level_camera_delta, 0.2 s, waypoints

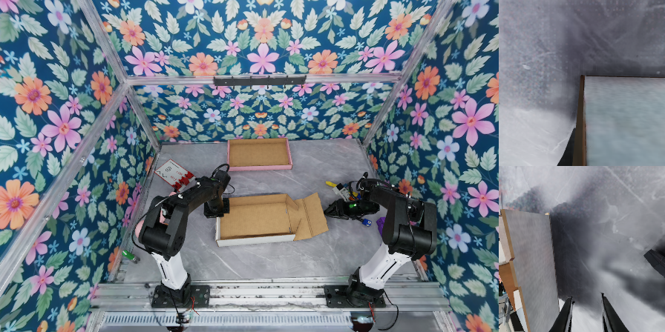R 322 866 407, -70 71 13, 71 70 5, 29. L -146 885 408, 0 100 1, 100 0 9, 10. Camera 910, -1 79 61, 100 2 0

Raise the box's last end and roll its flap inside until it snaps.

R500494505502501502501 L500512500501500501490
